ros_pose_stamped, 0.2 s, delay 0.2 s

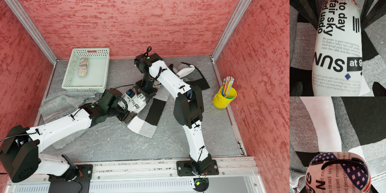R 340 -52 133, -17 21 -96, -77 -64 0, 64. L 280 23 133, 42 -51 -75, -76 -65 1, 94. Camera -83 -43 868, 51 -2 -86, -4 -100 0
right_pose: {position: {x: 0.3396, y: -0.0518, z: 0.1332}, orientation: {x: -0.897, y: 0.420, z: 0.123, w: 0.058}}
right_gripper: {position: 0.0642}
left_pose: {position: {x: 0.2795, y: 0.0232, z: 0.1329}, orientation: {x: 0.850, y: -0.390, z: 0.320, w: 0.153}}
left_gripper: {position: 0.0943}

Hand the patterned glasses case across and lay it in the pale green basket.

right_pose: {position: {x: 0.3397, y: -0.0520, z: 0.1332}, orientation: {x: -0.897, y: 0.421, z: 0.122, w: 0.059}}
right_gripper: {position: 0.0582}
left_pose: {position: {x: 0.2928, y: 0.0072, z: 0.1314}, orientation: {x: 0.846, y: -0.389, z: 0.330, w: 0.156}}
left_gripper: {position: 0.0944}
